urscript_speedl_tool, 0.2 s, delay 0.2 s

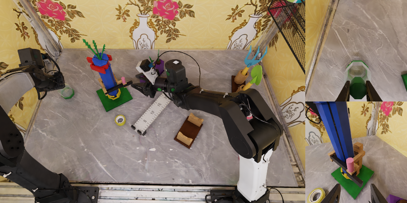R -79 571 415, -91 25 32, 33 2 94, 44. L -432 618 440, -13 86 49, 97 1 24, 24. Camera 726, -2 87 49, 100 2 0

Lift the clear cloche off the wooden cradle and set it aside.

speedl(in_tool([0.000, 0.000, 0.000, 0.00, 0.00, 0.00]), a=5) # right
rq_move(127) # right
speedl(in_tool([-0.033, 0.000, 0.015, 0.01, -0.07, 0.00]), a=5) # left
rq_move(197) # left
